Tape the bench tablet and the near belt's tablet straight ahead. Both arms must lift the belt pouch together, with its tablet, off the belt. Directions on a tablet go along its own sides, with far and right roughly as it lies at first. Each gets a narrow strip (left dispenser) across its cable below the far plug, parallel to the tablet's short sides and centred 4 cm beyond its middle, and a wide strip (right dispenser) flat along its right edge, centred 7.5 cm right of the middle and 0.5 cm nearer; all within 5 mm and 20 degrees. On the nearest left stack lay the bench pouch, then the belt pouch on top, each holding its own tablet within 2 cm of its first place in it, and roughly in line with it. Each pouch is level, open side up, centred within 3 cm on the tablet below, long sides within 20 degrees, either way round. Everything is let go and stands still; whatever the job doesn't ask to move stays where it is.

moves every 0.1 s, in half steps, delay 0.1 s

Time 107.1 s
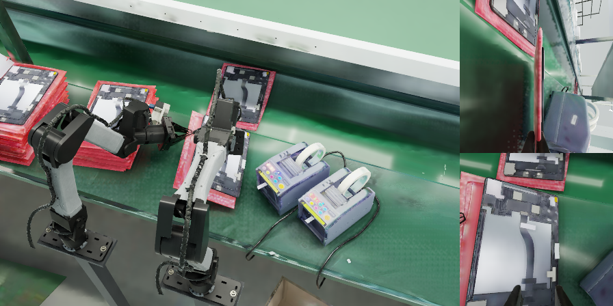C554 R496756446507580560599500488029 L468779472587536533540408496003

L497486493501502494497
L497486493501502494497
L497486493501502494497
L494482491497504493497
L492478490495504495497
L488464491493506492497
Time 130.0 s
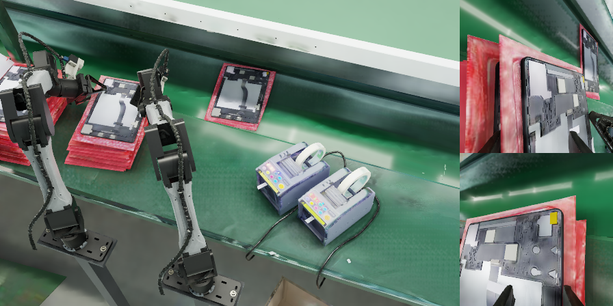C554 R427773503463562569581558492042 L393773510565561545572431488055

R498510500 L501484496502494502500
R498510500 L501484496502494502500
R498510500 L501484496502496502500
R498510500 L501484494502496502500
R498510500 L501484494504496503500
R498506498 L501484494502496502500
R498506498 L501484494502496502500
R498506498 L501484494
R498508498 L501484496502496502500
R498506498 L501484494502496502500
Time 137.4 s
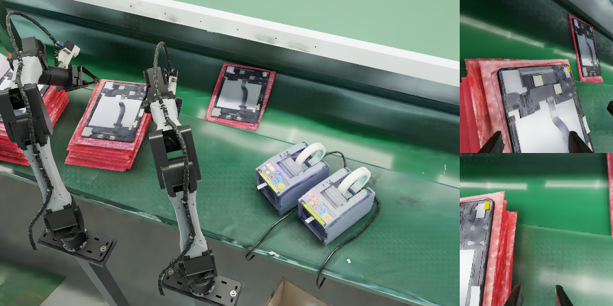C554 R450770493492575566596523485029 L390761509566563540575442467054

R599512525518488502505 L533530480510550520493
R603516526518488502500 L531530480510550520500
R605518524516488501500 L527534479510550522495
R605524524516488501500 L523536478507548524500
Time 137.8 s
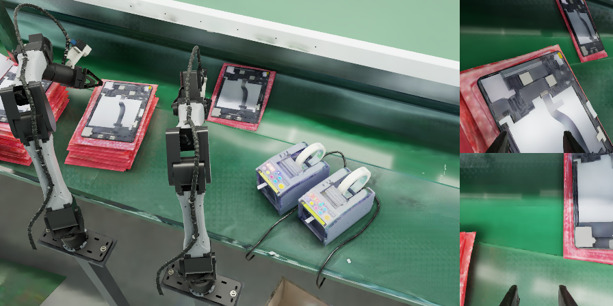C554 R471772496493570571596524485034 L395761508569566530569454444046

R603534524512488500505 L523538478507548524500
R603552524510488500505 L523538476507548524500
R602566521506488501500 L523538476507548524494
R603564526506488501500 L521538478507548524494
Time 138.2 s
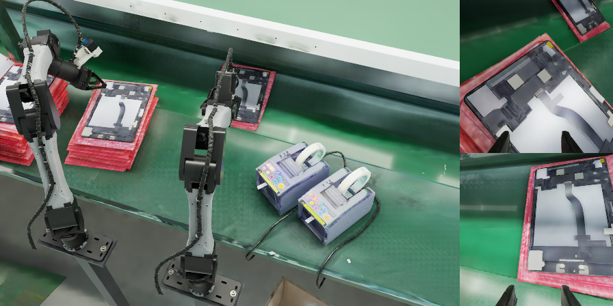C554 R494773500496565576596524484039 L398762508567571521558468425042

R606548530510490502500 L521538480505548524494
R609534537514490501500 L519538479505548526500
R587538533514492501505 L519538477505548526495
R566548528512492500505 L520538474505548526500
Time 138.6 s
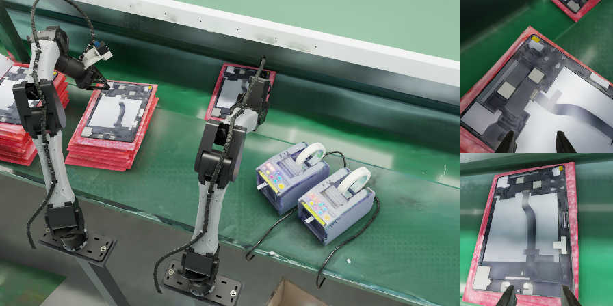C554 R516779503498563578595524482040 L401763508563576514541482411035

R521568517504492503500 L519538475505548526495
R494580511499490506500 L519538477505548526500
R480564508499490506500 L518538481505548526495
R480546506501490504500 L516538481505546526500
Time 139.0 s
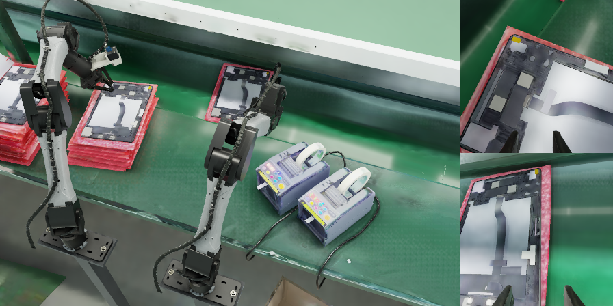C554 R524786504500562579595525481043 L405764507557582507521495402029

R478532506501490504500 L519538488505542524500
R477530503501490504500 L520540494506536522500
R477534501499490504500 L527544487499524514500
R477534501499490504500 L534550476490514510500
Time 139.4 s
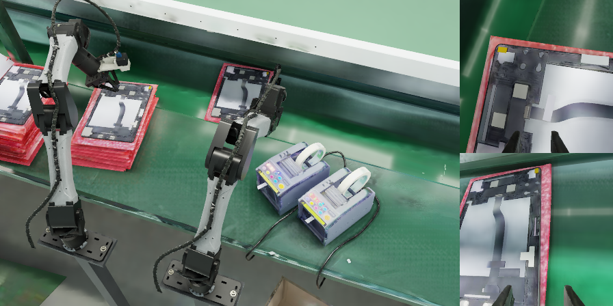C554 R524787505500561579595524481043 L409765507550586505501505400027

R475534501499490504500 L525548477489506506500
R475534501499490506500 L512530482491504506500
R476536499497490505500 L502514490495500505500
R478536499497490505500 L500504492
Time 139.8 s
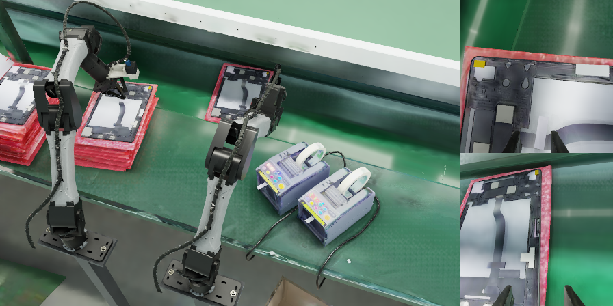C554 R524786505500560580595524481043 L414771504549587499495501400027

R476536499497490505500 L498504491
R476536499497490505500 L498504491
R476536499497490505500 L498504489497500505500
R476536499497490505500 L498504489497500505500
R476536499497490505500 L498504489495500505500
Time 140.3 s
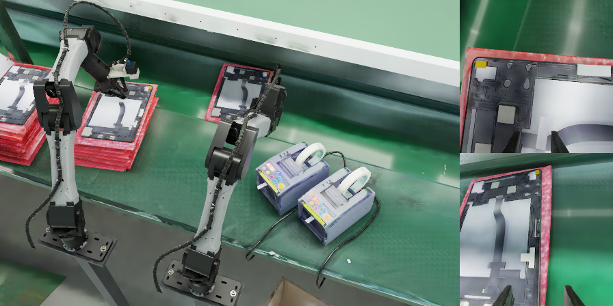C554 R524786505500560580595524482043 L414771505549587499495502400027

R480534498497492505500 L499504487495500505500
R486530497497496504500 L499504487495500505500
R490520498 L499504487495500505500
R494510499 L499504487495500503500
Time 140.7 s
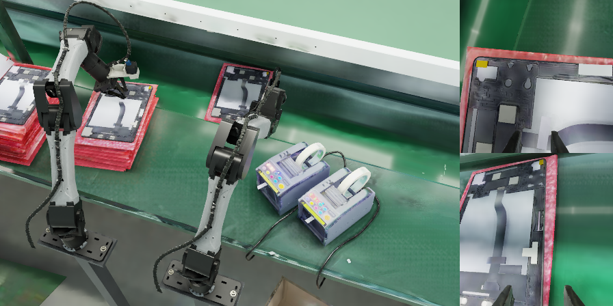C554 R523790505497561579595526484043 L414771505549587499495502400027

R494506501 L499504487495500503500
R494508499 L499504487495498503500
R492508498 L499502487495500503500
R492508498 L498502489
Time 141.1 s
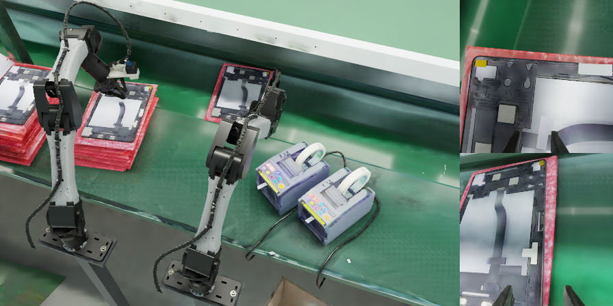C554 R523790505497561579595526484043 L414771505548587499495502400027

R492508498 L498498489
R494508499 L500498490
R492508498 L500498490
R494508499 L500498490
R494508499 L498498489
R494508499 L498498489
R494508499 L498498489
R494508499 L500498490
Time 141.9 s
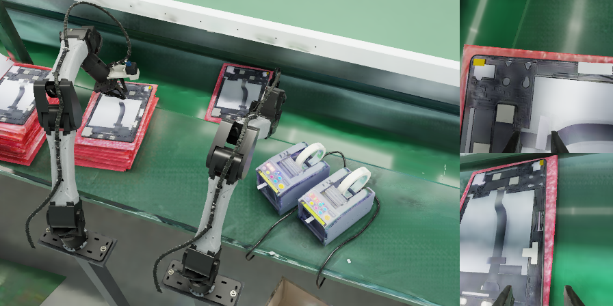C554 R523790505497561579595526484043 L414771505548588499495502400027

R494508499 L500498490
R494506499 L500498490
R494506499 L498498491
R496504499 L498498491
L498498491
L500498492
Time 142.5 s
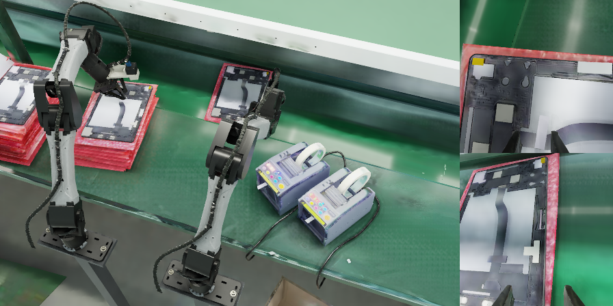C554 R522791505496561579595526484043 L414771504548588499495501400026

L500498492
L498504491496500501495
L496510491493502503495
L496514489493504503500
L496518489493504503500
L495524493493506503500
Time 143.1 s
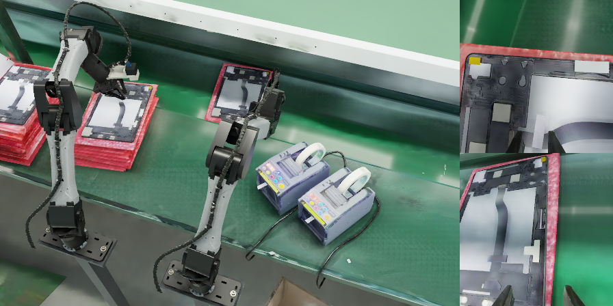C554 R522791505496561579595526484043 L413771504547588498494500400022

L497524493494504501500
L497526493492502500500
L497532493492502500500
L497530493492502500500
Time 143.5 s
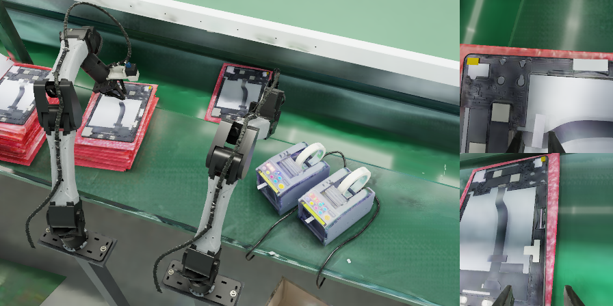C554 R522791505496561579595526484043 L413772504547588497493501400022

L497530493492500500500
L499526496494500501500
L498526498494500501500
L498522498494500501500
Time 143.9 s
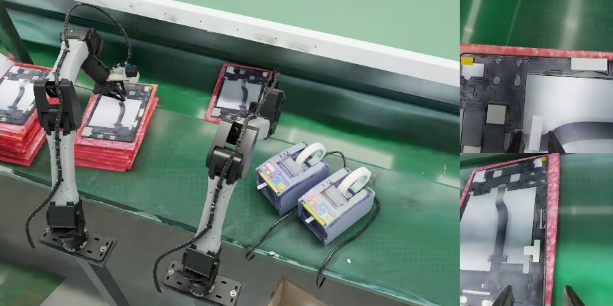C554 R522791505496561579595526485043 L413773503547588496492500400022

L498522500
L498522498
L498522498494500501500
L498522500
L498522500
L498522498494500501500
L498520498
L498520500
L498522500494500501500
L496522499
L496524499
L496524499
L496524499
L496522499
L496522499
L496522499
L496522499
L496522499
L496520499
L496514499
L496506499
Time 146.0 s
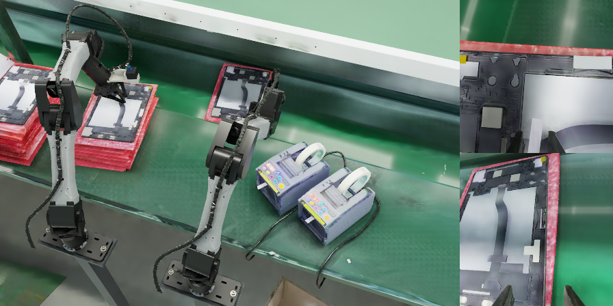C554 R522791505496561579595526485043 L413775503547588494492498400022

L498506500
L498506500
L498506500
L498506500
L498506500
L498506500
L498506500
L498506500
L498504500
L498504500
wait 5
L498502500500500500495
L498502500500500500495
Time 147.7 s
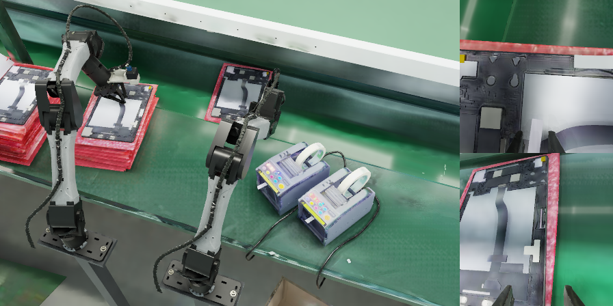C554 R522791505496561579595526485043 L413775503547588494492498400021

L498502500500500500495
L500502500500500500495
L500502500500500500495
L500502500500500500495
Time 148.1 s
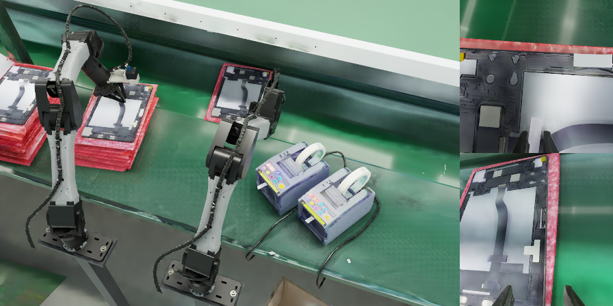C554 R522791505496561579595526485043 L413775503547588494492497400014

L500502500500500500495
L500502500500500500495
L502502500500500500495
L502502500500500500495
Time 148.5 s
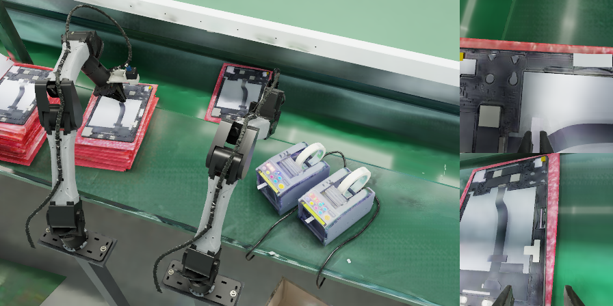C554 R522791505496561579595526485043 L413775503547588494492497400008

L500502500500500500495
L502488500500500500508
L504474501
L500470502
L498466500
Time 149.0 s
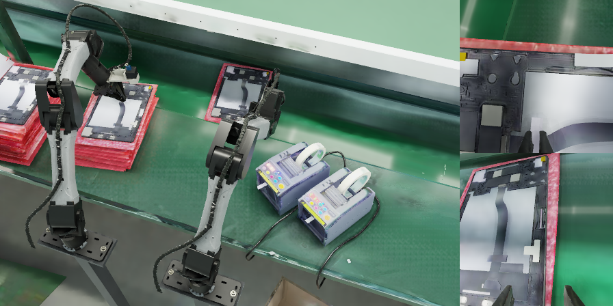C554 R522791505496561579595526485043 L413774503547588494492498400008

L493476494
L488488491
L488500491
L489506494
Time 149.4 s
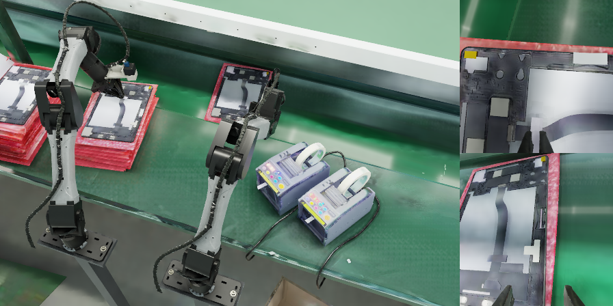C554 R522791505496561579595526485043 L411772504547588495493498400008

L497514493
L505518495
L506510499
L505498503
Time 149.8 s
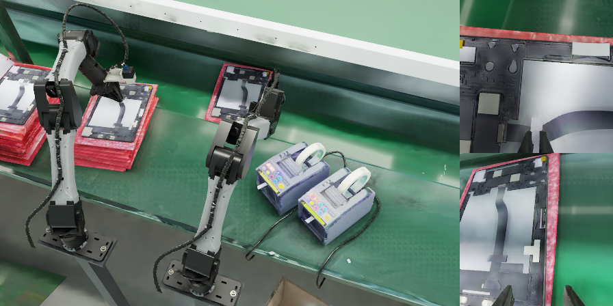C554 R522791505496561579595526485043 L410775503547588492493495400008

L505496503
L505496503506502501500
L505496503506502501500
L505496503
L505496503
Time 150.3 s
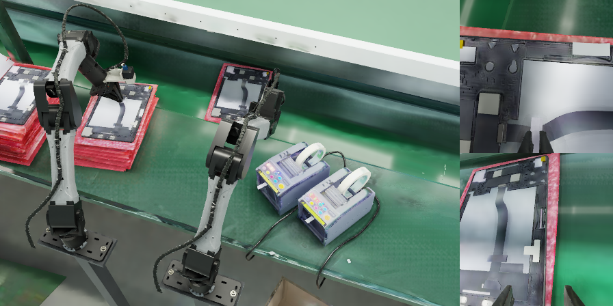C554 R522791505496561579595526485043 L410775503547588492493495400008

L505496503
L505496503
L504496503
L501496504
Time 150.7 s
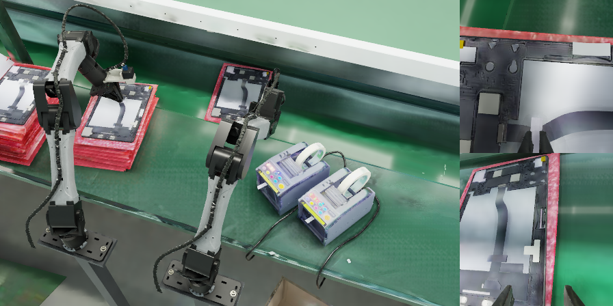C554 R522791505496561579595526485043 L410775503547588493493496400008

L499496504
L499496504
L499496504
L501496504
L499496504
L499496504
L500496502
L500496502
L504496503
L505496503
L505496503
L505496503
L505496503
L505496503
L505496503
L505496503
L505496503
L504496503
L504496503
L504496503
L504496503
L504496503
L504496503
L505488503
L507478504
L509478506
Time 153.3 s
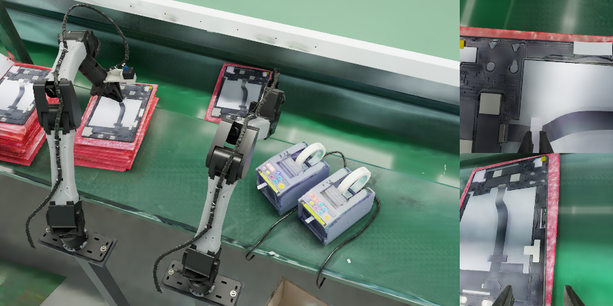C554 R522791505496561579595526485043 L410775503546589494492498400008

L506482499
L498500489491498496500
L495512485486496497500
L493518484486496497500
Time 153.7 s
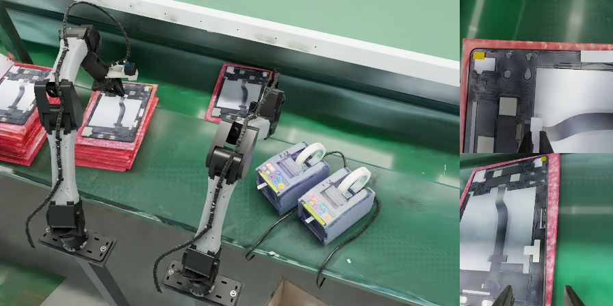C554 R522791505496561579595526485043 L412772506545589498491503400008

L493524482488496498500
L493524482488496498500
L497514487491498496500
L497496493495498497500
L497496493495498497500
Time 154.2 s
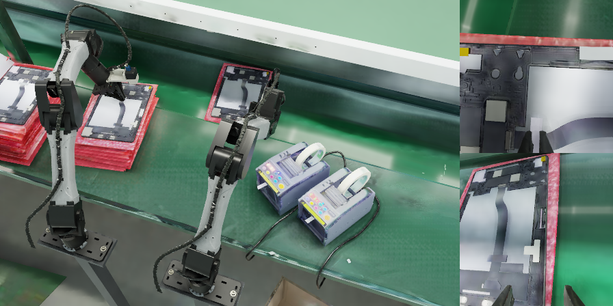C554 R522791505496561579595526485043 L412775504545589495491499400008

L497496493495498497500
L497494493495498497500
L497496493495498497500
L498496491495498497500
L498500489493498496500
L498500489493498496500
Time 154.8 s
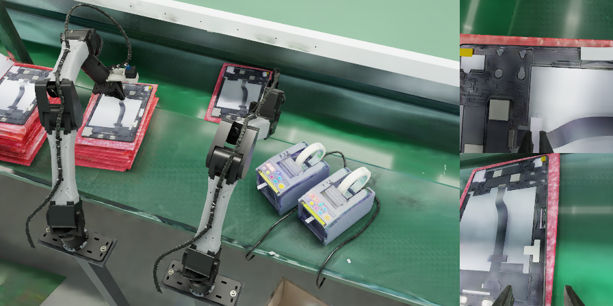C554 R522791505496561579595526485043 L412775505545589496491500400008

L500500490493498496500
L500500490493498496500
L498500489493498496500
L496498489493498496500
L492496488493498496500
L492496488493498496500
L492496490493498496500
L494498491495498497500
L494498491495498497500
L492500490493498496500
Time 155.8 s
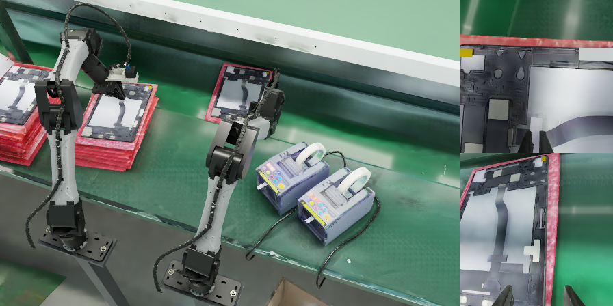C554 R522791505496561579595526485043 L412774504545589496491500400008

L494500491493498496500
L494500491495498497500
L494500491495498497500
L492500490495498497500
L494500491495498497500
L494500491493498496500
L494500491495498497500
L494500491495498497500
L491500492495498497500
L491500492495498497500
L493500492495498497500
L493500492495498497500
L491500492495498497500
L491500492495498497500
L493500492495498497500
L493500492495498497500
L491500492495498497500
L491500492495498497500
L493500492495498497500
L493500492495498497500
L493500492495498497500
L491500492495498497500
L491500492495498497500
L493500492495498497500
L496500491495498497500
L498500491495498497500
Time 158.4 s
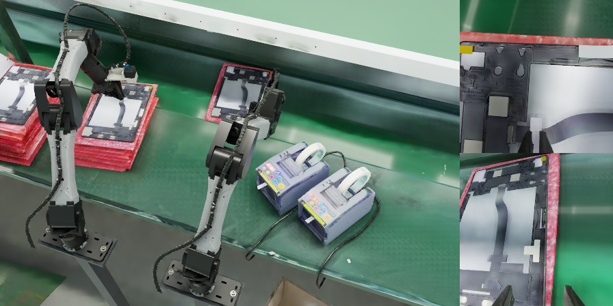C554 R522791505496561579595526485043 L411774504545589496492500400007

L498500491495498497500
L498500491495498497500
L498500491495498497500
L498500491495498497500
L498500491495498497500
